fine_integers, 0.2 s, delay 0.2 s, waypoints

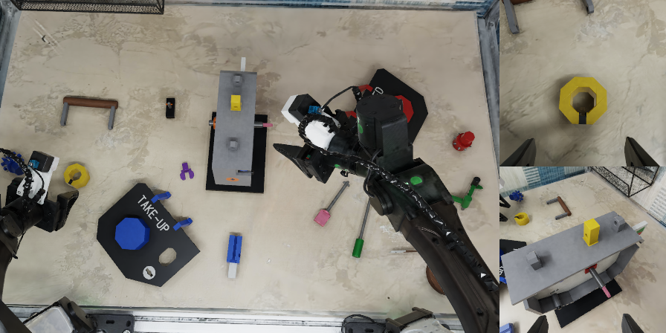R 329 -77 254, 44 73 -52, 86 -50 3, 57. L 271 377 54, 62 -23 -75, -36 -93 -1, 65. Camera 33 -11 1002, 30 0 -95, 3 -100 1
32888,-7655,25387,-20639,-12065,-11874,5731,27062,37688,5418,27799,-5231,10637,6487

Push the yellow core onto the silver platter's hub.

32902,-7668,25355,-20622,-12061,-11921,5810,27734,37111,4939,27186,-5370,11300,6506
